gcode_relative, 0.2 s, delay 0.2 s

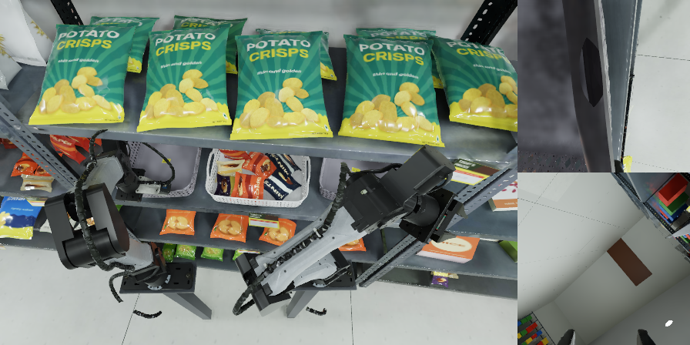R 10 -438 358, -11 -87 -47, 64 -43 63, 39. L 251 324 77, 22 11 -97, -97 8 -21, 3. Camera -197 -61 865, 55 0 -84, -1 -100 -1

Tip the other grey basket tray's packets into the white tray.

T1 G91 G1 X0.0 Y0.0 Z0.0 A0.0 B0.0 C0.0 S39.7
T2 G91 G1 X-0.8 Y-2.6 Z-6.8 A-0.7 B1.2 C-0.1 S0.0
